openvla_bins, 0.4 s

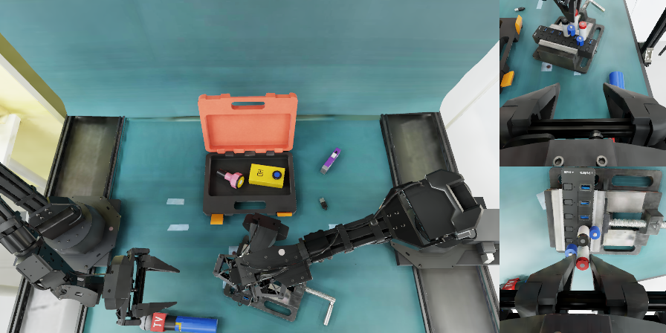R 4 256 712, 3 39 92, 95 28 -15, 16. L -172 269 700, 86 21 47, 1 91 -41, 60. Camera 873, -2 -42 -91

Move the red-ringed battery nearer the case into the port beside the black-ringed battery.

128 130 132 128 128 128 0 128 128 128 128 128 128 205
